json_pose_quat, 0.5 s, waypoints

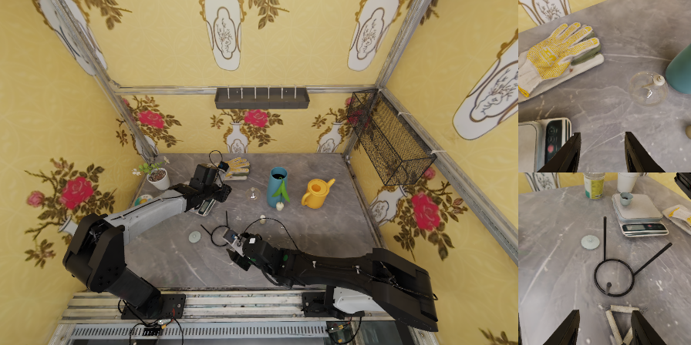R 171 35 124, 47 71 -53, 86 -51 9, 46. L 405 88 141, 61 -32 -72, -47 -88 0, 40. Camera -60 -59 800, 64 0 -77, -1 -100 -1
{"right": {"position": [0.171, 0.035, 0.124], "rotation": [0.207, -0.748, -0.452, -0.440], "gripper": 0.046}, "left": {"position": [0.405, 0.088, 0.141], "rotation": [0.088, 0.900, -0.224, 0.362], "gripper": 0.040}}

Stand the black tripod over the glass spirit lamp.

{"right": {"position": [0.193, 0.074, 0.100], "rotation": [0.214, -0.741, -0.458, -0.443], "gripper": 0.045}, "left": {"rotation": [0.088, 0.900, -0.225, 0.362]}}
